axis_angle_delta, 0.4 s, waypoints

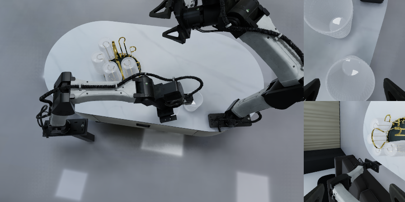R 229 -65 407, 23 87 -43, -2 -44 -90, 93. L 38 -111 118, 3 -42 -90, -100 -7 0, 93. Camera -196 -29 854, 35 0 -94, -4 -100 -2

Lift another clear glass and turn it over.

right gripper: 9.4
left position: 0.4 -0.4 -4.3; rotation: 0.90 -0.05 0.44 1.1; gripper: 8.7
